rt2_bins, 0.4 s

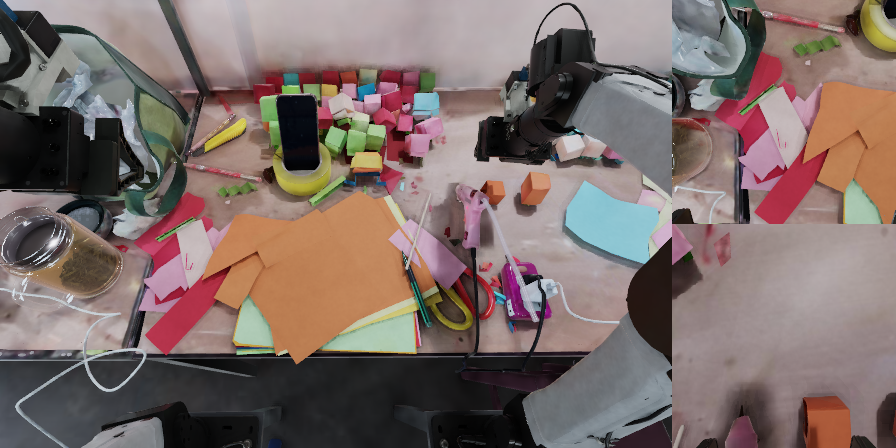R 461 -284 115, 42 -7 -90, -11 -99 3, 60. L 274 273 303, 44 0 -90, -1 -100 -1, 92. Camera 67 18 571, 47 -1 -88, 0 -100 1

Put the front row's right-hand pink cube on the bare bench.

0 159 200 125 135 138 112 90 128 128 128 128 128 128 0
